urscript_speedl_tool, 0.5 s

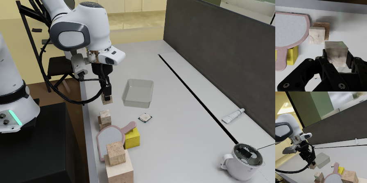R -125 455 580, 1 100 0, -34 1 94, 40. Camera 607, 1 60 80, 100 -1 0

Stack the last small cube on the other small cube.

speedl(in_tool([0.015, -0.064, 0.015, -0.01, 0.00, 0.06]), a=5)
rq_move(253)
